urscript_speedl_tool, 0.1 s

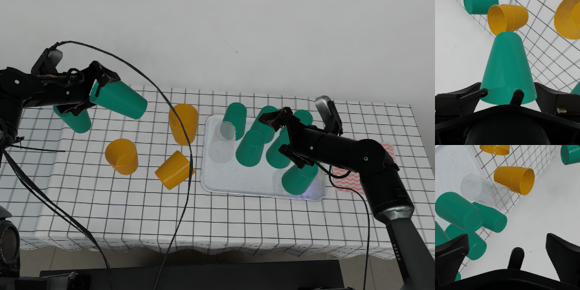R 177 579 328, -52 64 56, -58 -75 32, 99. L -223 574 429, 44 68 58, -67 68 -29, 80. Camera 838, 7 89 45, 100 -8 0

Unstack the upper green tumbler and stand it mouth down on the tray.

speedl(in_tool([0.024, 0.078, 0.023, -0.38, 0.12, 0.42]), a=5) # right
rq_move(0) # right
speedl(in_tool([0.110, -0.076, 0.031, 0.41, 0.24, -0.37]), a=5) # left
rq_move(155) # left
